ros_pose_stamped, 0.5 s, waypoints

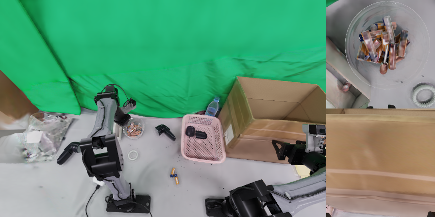R 195 -400 309, 85 1 -53, 1 -100 -1, 92. L 355 296 154, 18 -10 -98, -53 -85 -1, 15. Camera -66 78 817, 63 1 -78, 4 -100 1
right_pose: {position: {x: 0.1948, y: -0.4000, z: 0.3094}, orientation: {x: -0.875, y: 0.001, z: -0.484, w: 0.008}}
right_gripper: {position: 0.0920}
left_pose: {position: {x: 0.3548, y: 0.2956, z: 0.1544}, orientation: {x: 0.955, y: -0.277, z: 0.101, w: 0.024}}
left_gripper: {position: 0.0151}

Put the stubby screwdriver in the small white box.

left_pose: {position: {x: 0.3628, y: 0.2898, z: 0.1426}, orientation: {x: 0.938, y: -0.327, z: 0.106, w: 0.040}}
left_gripper: {position: 0.0146}
